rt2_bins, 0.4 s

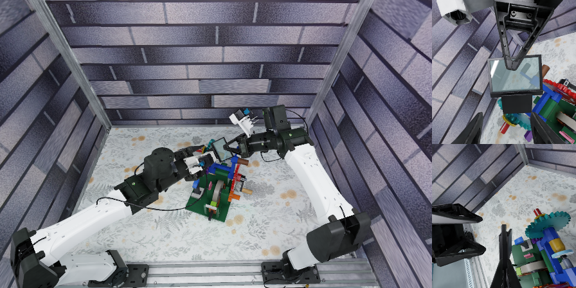R 323 -84 349, 21 86 -46, 74 -45 -50, 4. L 297 -3 338, 69 -68 -25, -63 -40 -67, 56. Camera -115 -36 903, 63 -1 -78, -2 -100 0

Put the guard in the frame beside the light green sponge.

0 128 128 128 128 128 128 255 122 134 134 126 127 128 106
